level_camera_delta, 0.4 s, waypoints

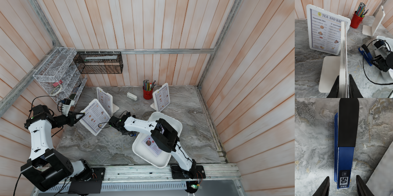R -113 827 380, 13 92 37, 99 -16 6, 44. L -403 639 395, 56 51 65, 83 -29 -48, 15. Camera 883, -1 77 63, 100 1 0

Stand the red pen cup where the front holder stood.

R518447642504476515501 L500500500500500500485
